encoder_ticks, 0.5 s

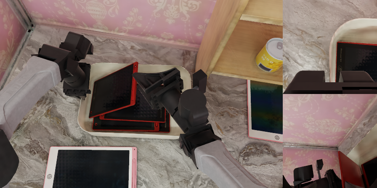R joints 31 118 74 36 -12 80, 470 61 189, 73 67 -14, 0 -20 -98, 58. L joints -8 127 108 -58 -4 -17, 439 243 66, 24 4 -97, 16 -99 0, 2. Camera 165 -6 775, 42 8 -91, 19 -98 1
2397,3396,2893,2460,1909,2954,58,1957,3489,3276,1387,2000,1857,2

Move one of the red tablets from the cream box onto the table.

2387,3381,2897,2439,1891,2952,58,1957,3489,3276,1387,2000,1857,0
